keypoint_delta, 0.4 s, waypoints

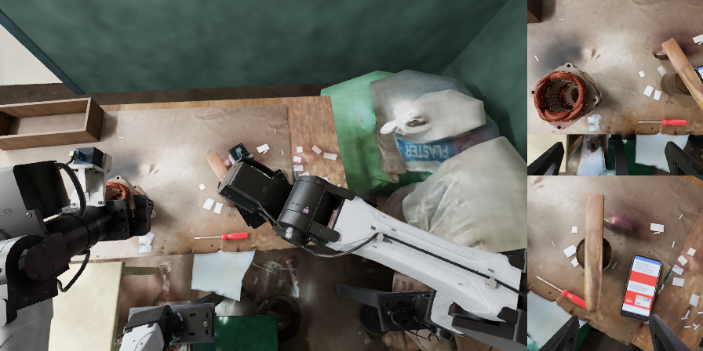R -13 532 158, -25 88 42, 84 -2 55, 66. L -265 473 113, -3 88 48, 100 0 6, 94. Camera 727, 0 94 35, 100 0 0

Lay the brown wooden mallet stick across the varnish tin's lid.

R521479485491496505500498506 L500501499505500501496499501
